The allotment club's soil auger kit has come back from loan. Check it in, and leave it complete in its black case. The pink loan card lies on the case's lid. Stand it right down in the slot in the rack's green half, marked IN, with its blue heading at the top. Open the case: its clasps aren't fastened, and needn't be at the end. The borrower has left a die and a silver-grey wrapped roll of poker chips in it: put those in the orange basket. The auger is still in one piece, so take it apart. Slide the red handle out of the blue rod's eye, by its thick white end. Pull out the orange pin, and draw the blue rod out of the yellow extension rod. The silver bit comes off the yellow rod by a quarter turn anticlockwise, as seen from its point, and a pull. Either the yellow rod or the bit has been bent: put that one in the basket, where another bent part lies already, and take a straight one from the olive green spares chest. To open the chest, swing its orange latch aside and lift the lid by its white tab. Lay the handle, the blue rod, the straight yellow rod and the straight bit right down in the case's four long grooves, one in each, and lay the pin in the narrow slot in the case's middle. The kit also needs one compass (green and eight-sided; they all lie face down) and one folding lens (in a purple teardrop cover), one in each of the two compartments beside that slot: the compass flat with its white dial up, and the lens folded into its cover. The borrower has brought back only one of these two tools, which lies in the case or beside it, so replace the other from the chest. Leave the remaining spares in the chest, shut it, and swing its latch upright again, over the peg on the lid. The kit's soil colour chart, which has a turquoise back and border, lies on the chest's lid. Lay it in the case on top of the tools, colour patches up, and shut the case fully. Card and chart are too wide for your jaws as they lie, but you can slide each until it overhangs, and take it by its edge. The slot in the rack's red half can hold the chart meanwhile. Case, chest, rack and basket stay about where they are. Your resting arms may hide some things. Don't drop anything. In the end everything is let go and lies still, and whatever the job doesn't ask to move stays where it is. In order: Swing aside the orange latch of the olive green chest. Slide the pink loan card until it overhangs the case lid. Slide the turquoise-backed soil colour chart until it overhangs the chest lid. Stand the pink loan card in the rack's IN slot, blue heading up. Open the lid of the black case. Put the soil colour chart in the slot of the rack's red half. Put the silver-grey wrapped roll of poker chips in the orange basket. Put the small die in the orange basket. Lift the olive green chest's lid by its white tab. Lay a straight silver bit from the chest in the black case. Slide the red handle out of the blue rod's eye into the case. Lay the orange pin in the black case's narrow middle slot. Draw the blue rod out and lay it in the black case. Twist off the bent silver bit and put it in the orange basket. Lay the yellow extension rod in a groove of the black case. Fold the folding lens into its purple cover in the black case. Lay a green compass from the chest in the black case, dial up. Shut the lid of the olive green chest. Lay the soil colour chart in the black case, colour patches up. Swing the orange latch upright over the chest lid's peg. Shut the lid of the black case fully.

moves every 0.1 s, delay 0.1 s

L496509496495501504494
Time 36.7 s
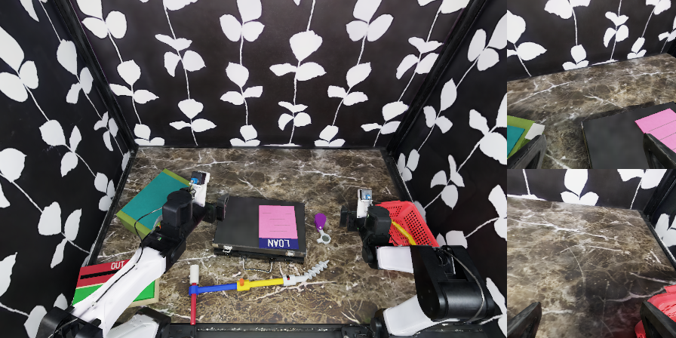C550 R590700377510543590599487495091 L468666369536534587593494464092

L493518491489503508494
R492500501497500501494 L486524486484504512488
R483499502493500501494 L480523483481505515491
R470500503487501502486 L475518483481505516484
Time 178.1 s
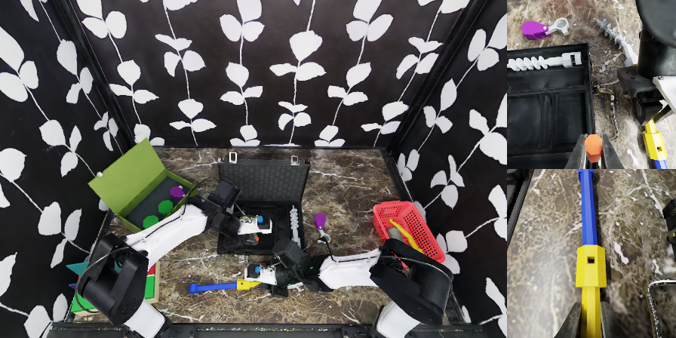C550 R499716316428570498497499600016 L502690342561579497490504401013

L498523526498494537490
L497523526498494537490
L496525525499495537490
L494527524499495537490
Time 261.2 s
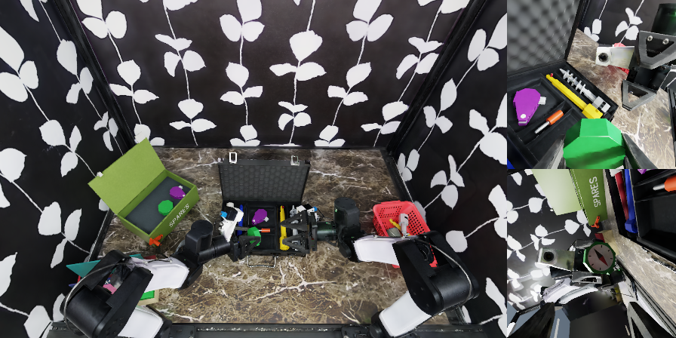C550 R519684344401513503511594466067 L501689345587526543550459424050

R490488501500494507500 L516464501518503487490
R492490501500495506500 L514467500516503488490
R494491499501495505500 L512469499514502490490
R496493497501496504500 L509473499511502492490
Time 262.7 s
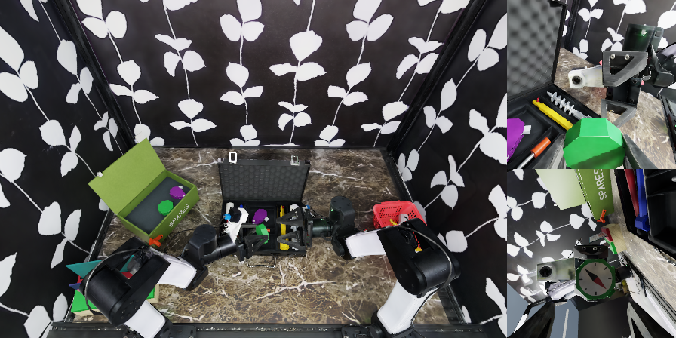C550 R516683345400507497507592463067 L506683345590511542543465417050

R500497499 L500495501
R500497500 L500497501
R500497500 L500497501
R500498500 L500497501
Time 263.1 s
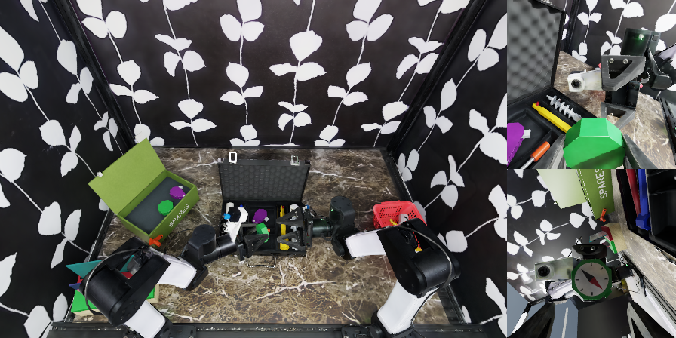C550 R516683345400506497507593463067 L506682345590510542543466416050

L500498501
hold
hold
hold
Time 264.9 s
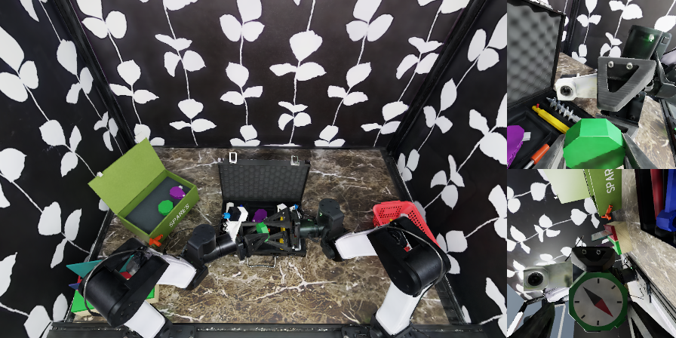C550 R505681343400505496506594467067 L506681345590509542542466416050

R491508506498503499500
R494508506498502499500
R497508506498502499500
R499508506498502499500
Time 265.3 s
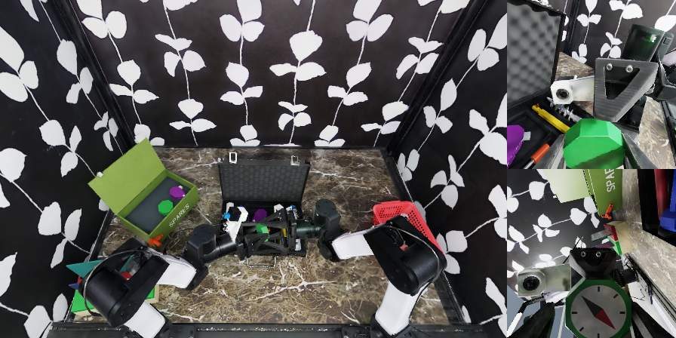C550 R503681343400505495506594467067 L506682345590509542542466416050

R499508505498502499500
R499508505498502499500
R499508506498502499500
R499508505497502499500
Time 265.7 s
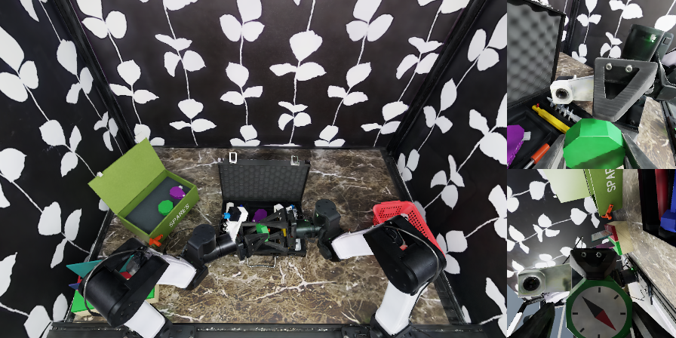C550 R503681343400504495506594467067 L506682345590509542542466416050

R499509505497502498500
R499507505498502499460
R500503504499502499460
R500501503499501500460
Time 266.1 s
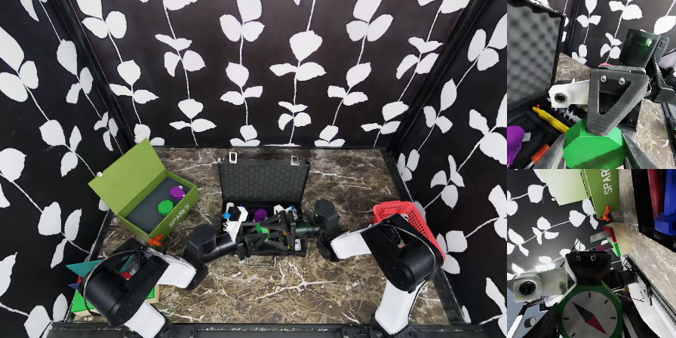C550 R503683343400505496506594465051 L506681345590509542542467416050

R500501503500501499460
R500501502500501499460
R500501503
R500501502
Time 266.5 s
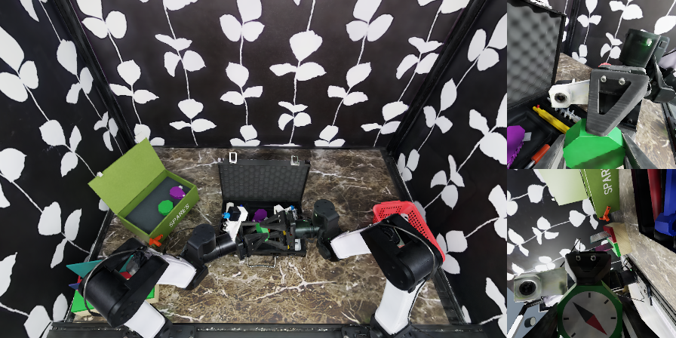C550 R503683344400505496506594465050 L506681345590509542543467416050

R500501502
R500501502
hold
hold
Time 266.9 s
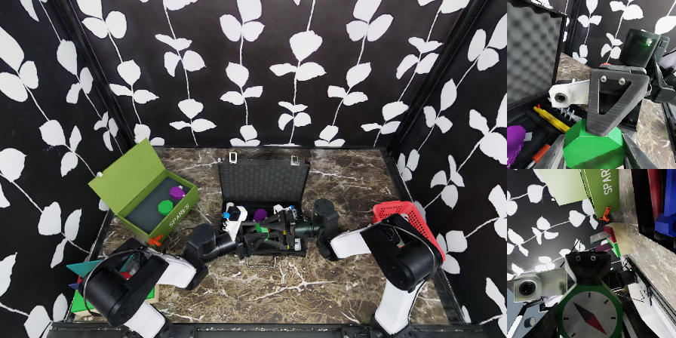C550 R503683344400505496507594465050 L506681345590509543543467416050

hold
hold
hold
hold
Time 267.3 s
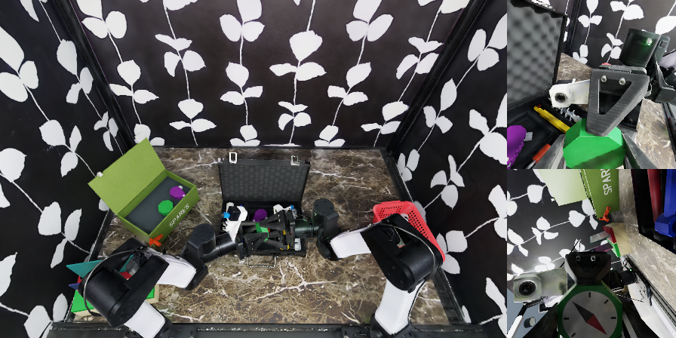C550 R503683344400506496507594465050 L506681345590509543543466416050

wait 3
L501500499499500500517
L501500499499501500517
L501500499500501500515
R500497496
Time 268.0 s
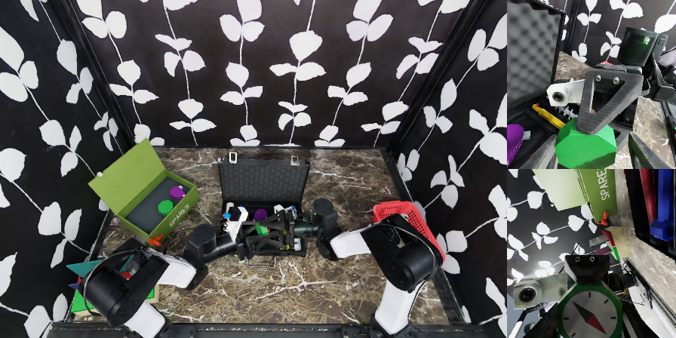C550 R503684345400507498507593463050 L506682345590510542542466416065

R500496496501498502490 L499498501
R500496496501498502490 L499498501
R501496496501498502490 L490497496
R501496496502498502490 L481496492
R511496497501498502490 L469495485500501500500
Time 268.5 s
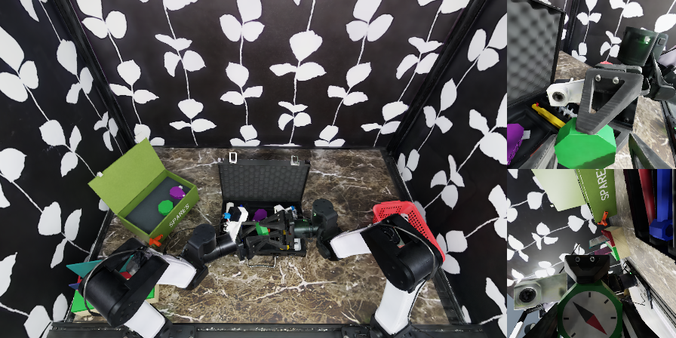C550 R503683345400507498507593464050 L505682344591510541542466416065

R521497498 L461494481499502501500
R528503498500499495490 L461490492496500504494
R529506496502497490490 L463489502493498508494
R520505492503495490490 L475498505490498508500
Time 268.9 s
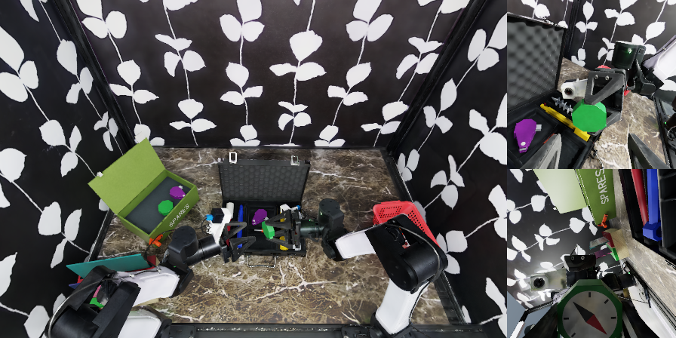C550 R509683346400509501508594466050 L493674342590508542542469415060

R511512492502496486490 L476499511487496510494
R503517495502497483490 L473502514484495511494
R501515497502498483490 L472500515486494510500
R501513498504499483490 L472492515490494508500
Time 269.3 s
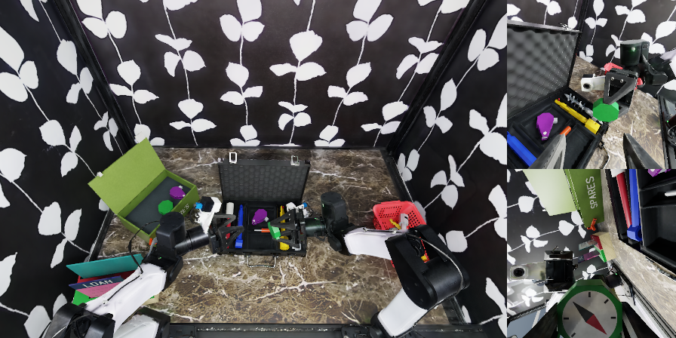C550 R512685346402520501519593470051 L487669346588516545547467418055

R500513496503499483490 L474491514492495507500
R500513495504499482490 L472486517495494506500
R500509496503499486490 L478486513497495505500
R501507497504499486490 L477487514498495505500
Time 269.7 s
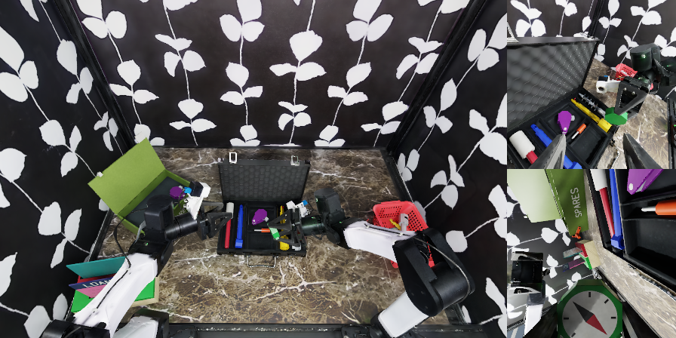C550 R512688347406535503533591474050 L479663352584522549554467423055

R500506498504499486490 L474488517497494505500
R499505498505499485490 L469484523498492506500
R499502498504499488490 L476490518498494505500
R500502498504499487490 L476492517497494505489
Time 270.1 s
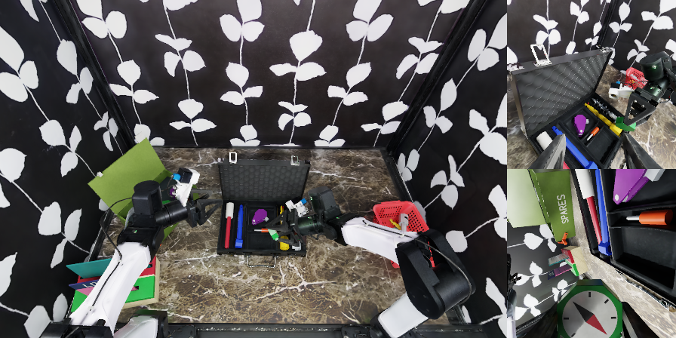C550 R511691347413549506546586479050 L470655360580525555561471426055

R500503499504499485490 L472494518496494505489
R499503499505499484490 L468491522496492506494
R499503499505499484490 L466489524496492506500
R501506498505500483490 L467491523495492506500
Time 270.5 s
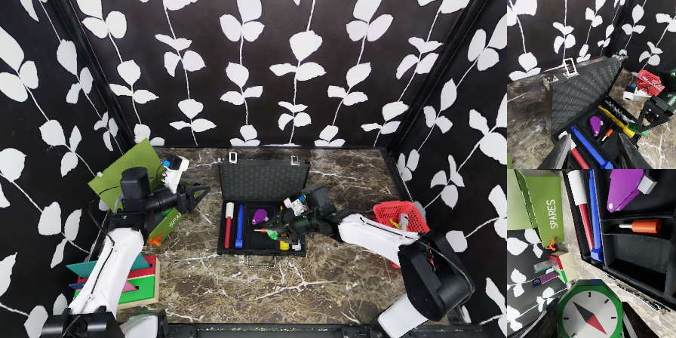C550 R510692349420559510558580483050 L462650367575529560566474430044

R502507498505500482490 L464493524494492506500
R503505498503500486490 L474499515495494504500
R502504499503500487490 L474499515494494504500
R501504499503500487490 L472499517494494504500
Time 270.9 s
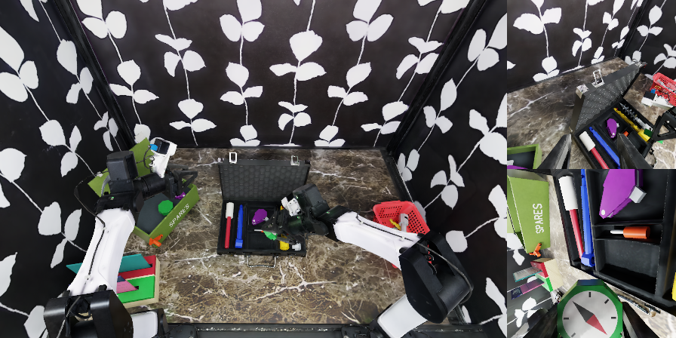C550 R510694349429569514568572487050 L454647374570533564571475435044

R498504499503499486490 L464494524494492505500
R498504498502498489490 L472497517495493504500
R500508499501499487490 L472500515494493504494
R503512498501500484490 L469502518494492504494
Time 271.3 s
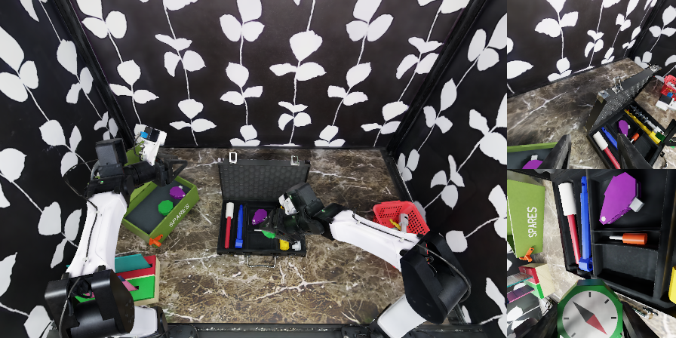C550 R509693350436574519574566491050 L446643381566536566575476438042

R502513498502500482490 L461499525494490505500
R502511498501500485490 L467502519494491505500
R503511499502500485490 L468504518494491505493
R502512499503500483490 L466504519493491505493
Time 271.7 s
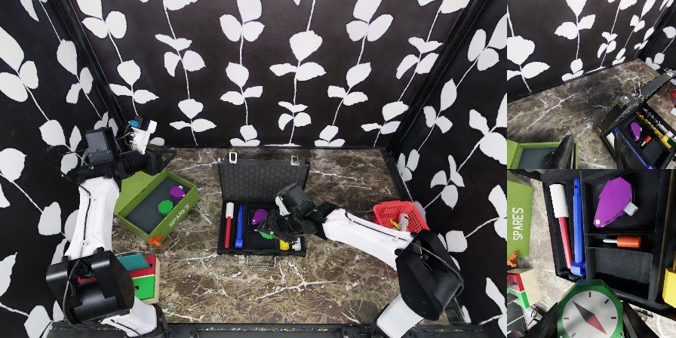C550 R508695350446581522582557493050 L437641389560540569579478443036

R501511498503500483490 L465504521493491505500
R501510498503500482490 L461507523493490505500
R504511500503501481490 L461510522492490504500
R506512501503502480490 L458511524492490504500
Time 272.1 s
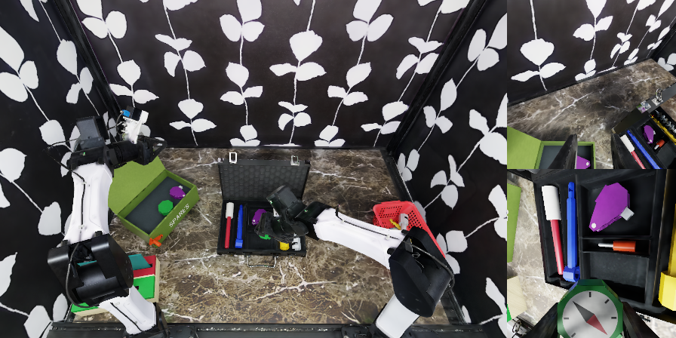C550 R506696351457586527589546496050 L428639397554543572584480449032

R507513500503502479490 L456513526492489504500
R509513499504502478490 L456516525492490504500
R510513500504502478490 L457517525492490504500
R510511499502502482490 L467516516493492503500
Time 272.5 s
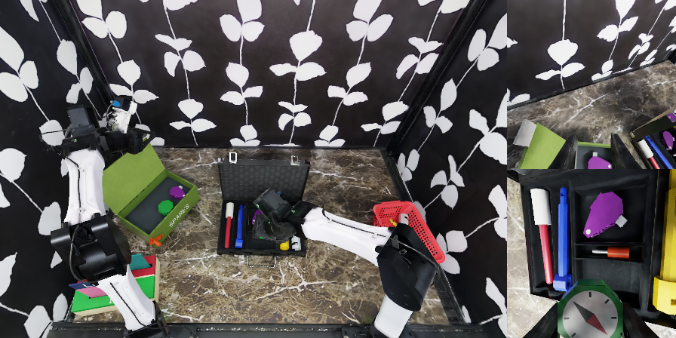C550 R505698351469590532594533498050 L418640406548547574587482455032

R511510500503503481490 L468518515493492503500
R511510500503503480490 L468520515493492503500
R509510500504503479490 L465519519494492503500
R508515499503503480490 L465522517494492502500
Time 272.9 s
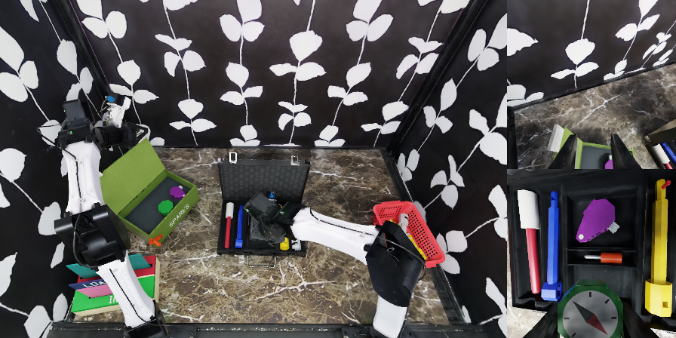C550 R505700353482591537598520498050 L410642413544549575590483459032

R510518499503503481490 L469522513493492502500
R511519499502503483490 L474519509493493502500
R510518498501503487490 L481514504495495501500
R508515499500502491490 L487512499495496501500
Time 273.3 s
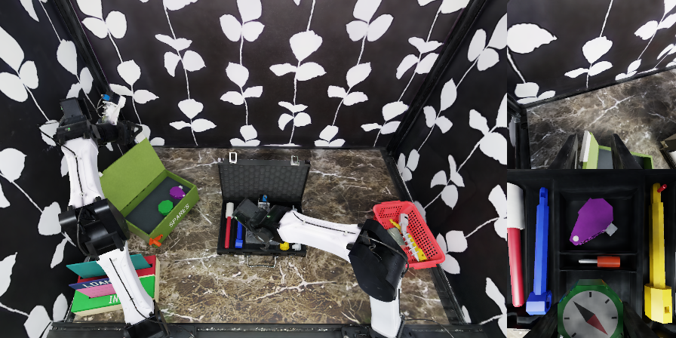C550 R505705353496591541600506498050 L403646419540551576592484463032

R506512499500501494490 L489511497495496500500
R505513499500501495490 L490510497496496500500
R504514498499501496490 L490509498496496500500
R505518497499501495490 L490509498496496500500
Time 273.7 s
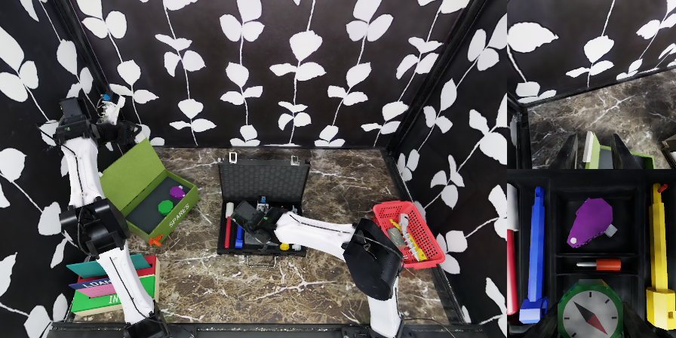C550 R504706354496590542600506497050 L403646419539552576592484463032

R507517495498501495490 L491508498497497500500
R509516494497501494490 L492508499497497500500
R510513493497501493490 L493508499497497500500
R510512493497500493490 L494507499497498500500
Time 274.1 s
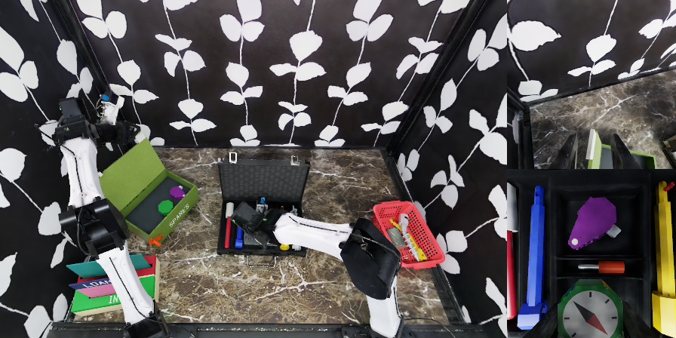C550 R504707354496590543600506497050 L402647419538552576592484465032

R510512493497500494490 L496507499497498500500
R510511493497500494490 L498505500
R510511493497500494490
R509510494497501494490 L500498500
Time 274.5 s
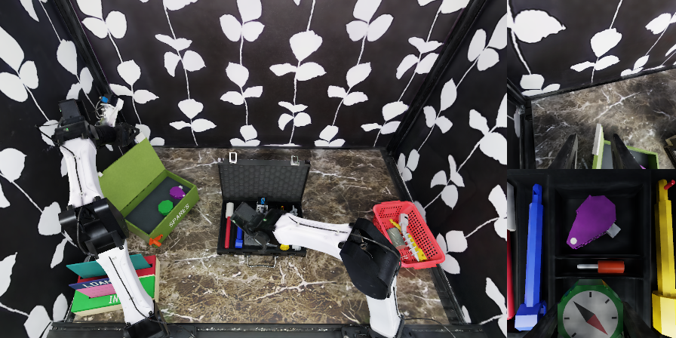C550 R504708354496590543600506497050 L400649418536555575593483467032

R509510494497501494490 L500497500
R509510494497500494490 L501497500
R508507495498500495490 L501497500
R505503496499500497490 L500497500
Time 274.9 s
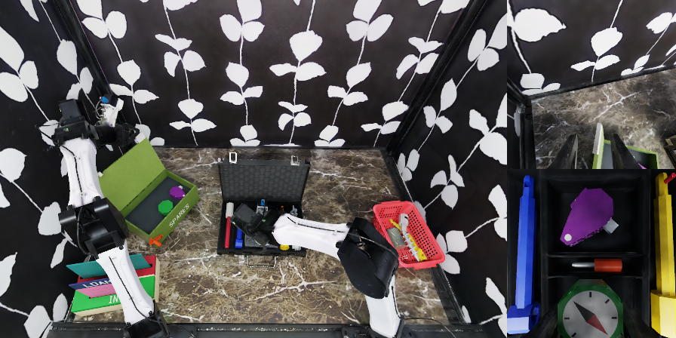C550 R505710353499591541600502497050 L400649418536555575593483467032

R503501498 L500497500
R502501499 L501497500
hold
hold
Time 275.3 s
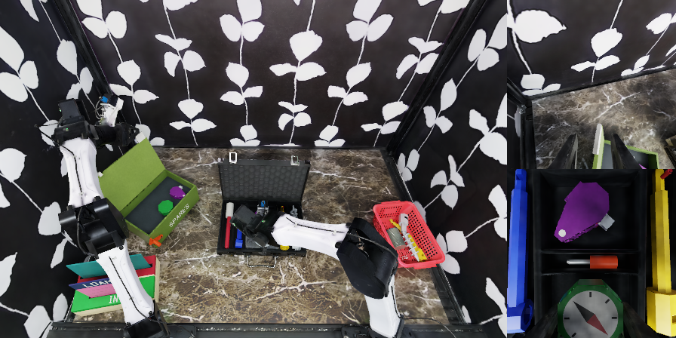C550 R506710352501591540600500497050 L400649418536555575593483467032

hold
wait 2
R499501500 L501502506503500501495
R498503498501501501490 L502504512506499503495
R498506498 L505511512505499502495
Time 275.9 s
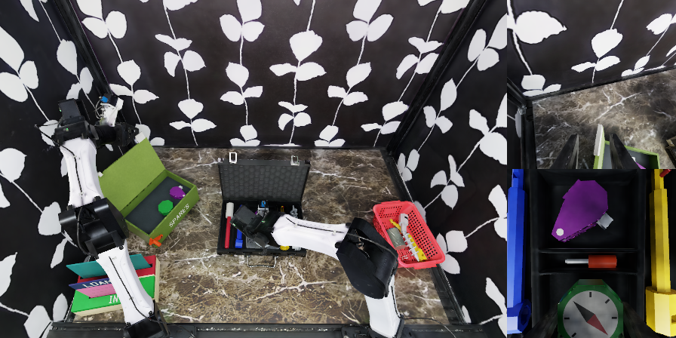C550 R507711352501592540600500497050 L400650419536554576593484467029

R496508499 L508509508504499502500
R495509502 L508500503505500503495
R495510503 L508498500505500503500
R496511502 L509495497505501504489
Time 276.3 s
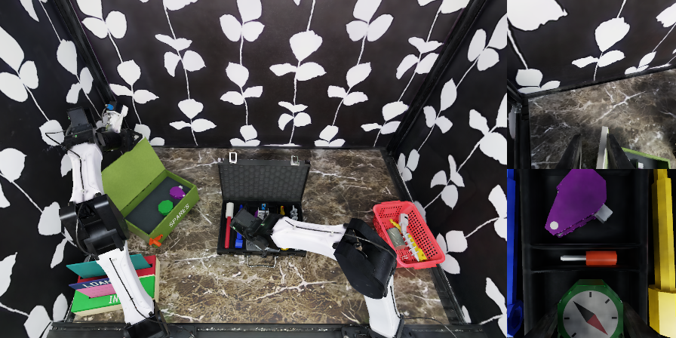C550 R507713351502592540600499497050 L401657421536554576593483468024

R496510502 L510493496505501505491
R496506502 L511490495506502508494
R496503503501500501490 L512489494508502511500
R496501503 L521485490510504514500
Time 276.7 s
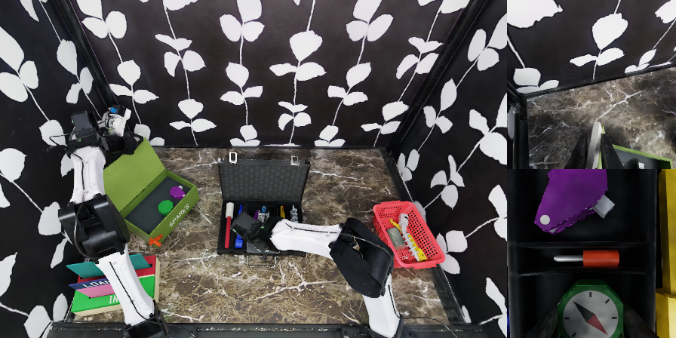C550 R507716351502592540600499496050 L402659419535554576593485468014

R496500503 L528482486512506516500
R495500502 L537482482514509519500
R495499502 L541484481515510522500
R495499502 L541488481516510524500
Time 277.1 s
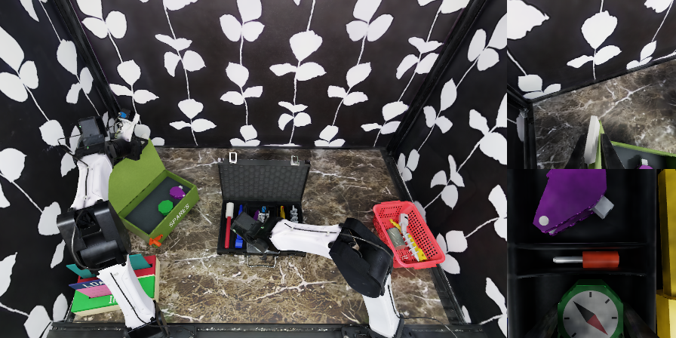C550 R507717351503591540600499496050 L410658414530552580593505462013

R496499501 L539491482516510525500
R496499501 L537495483517510526500
R497499501 L536498484517509527500
R497499501 L536502485516509527500
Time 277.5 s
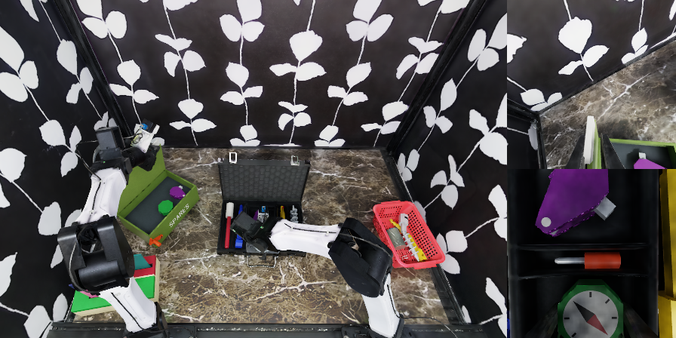C550 R507717351502591541600499496050 L421659407526548584585530456013

R498499500 L535505485514509527500
L532508486514508527500
L530510486514507527500
L529514486514506526500
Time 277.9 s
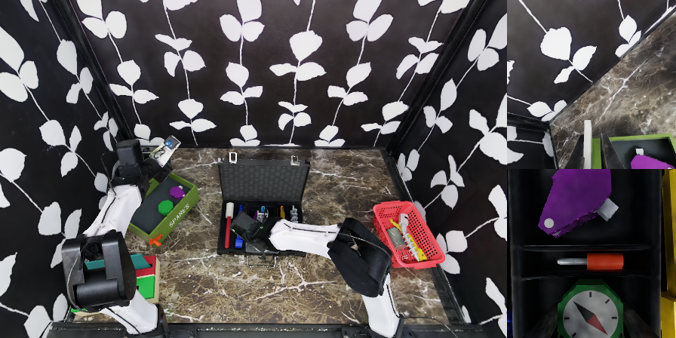C550 R506717351502591541600499496050 L431665402522546586570554454013

L527516486514505525500
L524517488515504526500
L520516490516503526500
L517516492516502526500
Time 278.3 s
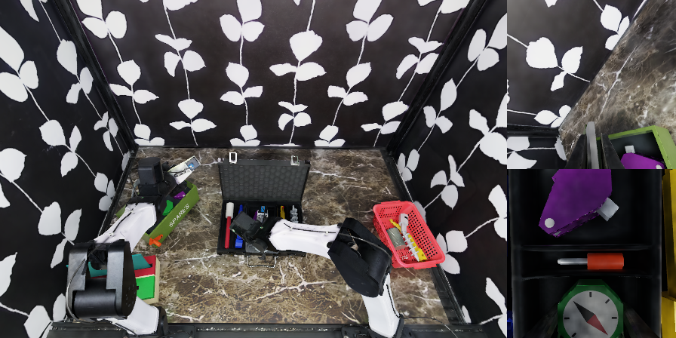C550 R506717351502591541600499496050 L439673397518543588555570455013

L515516493516501526500
L512516495517500526500
L510519497517500527500
L506518499517499526500
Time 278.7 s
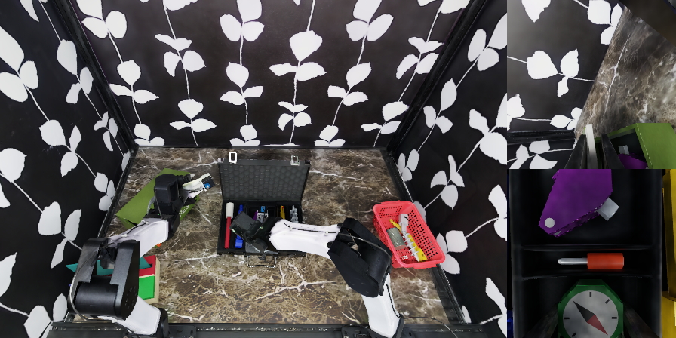C550 R506717351502591541600500496050 L445681394511536593534586463013

L503513500517499524500
L501507501517498521500
L501504500515498518500
L501503499513499515500
